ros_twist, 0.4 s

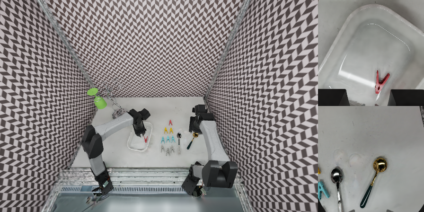R 240 -327 161, 33 -11 -94, -22 -98 4, 49. L 251 57 97, 15 6 -99, 37 -93 0, 15. Camera -113 -88 881, 64 2 -77, 0 -100 -2

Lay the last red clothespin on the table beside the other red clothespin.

right_twist: {linear: {x: -0.005, y: -0.068, z: -0.019}, angular: {x: 0.01, y: 0.04, z: -0.02}}
right_gripper: {position: 0.048}
left_twist: {linear: {x: 0.005, y: -0.010, z: -0.032}, angular: {x: 0.00, y: 0.00, z: 0.00}}
left_gripper: {position: 0.015}
